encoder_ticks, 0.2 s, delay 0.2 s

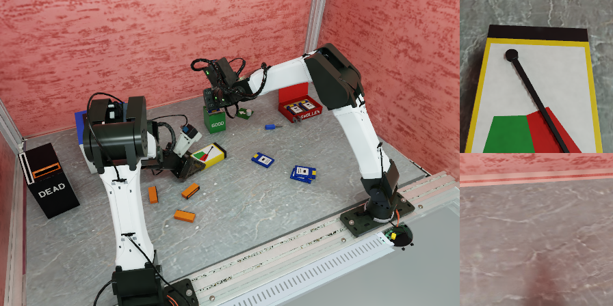R joints 31 126 94 -7 26 21, 544 -64 117, 83 -2 -56, -3 -100 -2, 42. L joints -17 117 57 9 45 43, 380 66 20, 21 -81 -55, -97 -25 0, 60. Camera -322 261 701, 68 -30 -67, -41 -91 -1
2404,3476,3118,1973,2349,2286,42,1860,3381,2694,2147,2564,2532,60

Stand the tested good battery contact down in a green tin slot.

2427,3453,2975,2186,2406,2246,35,1860,3381,2694,2147,2564,2532,51
